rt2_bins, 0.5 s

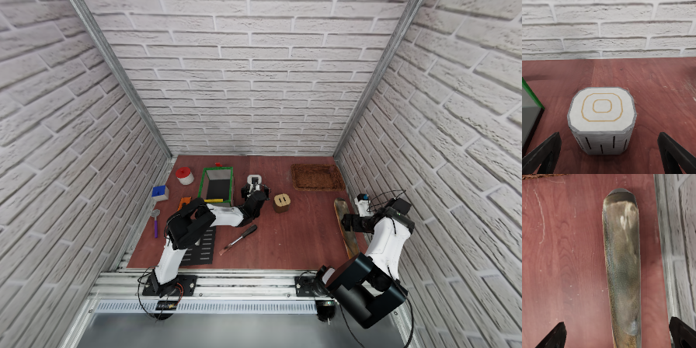R 218 -468 142, 42 -2 -91, -6 -100 0, 95. L 440 -32 88, 96 -1 -27, -2 -100 -1, 94. Camera -52 -55 810, 62 -1 -78, 0 -100 1

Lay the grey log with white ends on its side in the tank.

0 128 128 128 128 128 128 1 143 128 114 128 128 128 0
